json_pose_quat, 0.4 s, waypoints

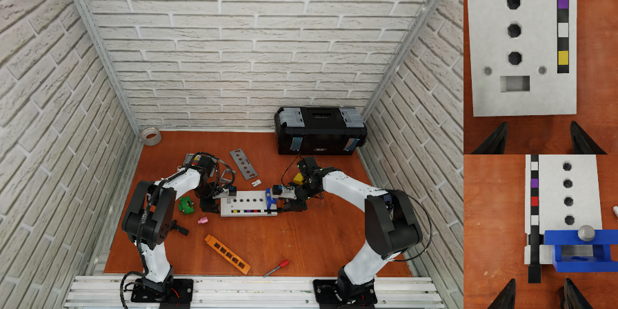R 292 -128 66, -1 54 -84, 100 2 0, 48. L 304 135 39, -2 -38 -93, -100 -1 2, 64. Camera -118 80 895, 62 0 -78, 0 -100 1
{"right": {"position": [0.292, -0.128, 0.066], "rotation": [0.198, -0.670, -0.688, -0.196], "gripper": 0.048}, "left": {"position": [0.304, 0.135, 0.039], "rotation": [0.143, 0.700, -0.688, 0.129], "gripper": 0.064}}

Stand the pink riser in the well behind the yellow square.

{"right": {"position": [0.281, -0.157, 0.094], "rotation": [0.188, -0.716, -0.644, -0.193], "gripper": 0.047}, "left": {"position": [0.277, 0.183, 0.064], "rotation": [0.156, 0.752, -0.613, 0.186], "gripper": 0.043}}
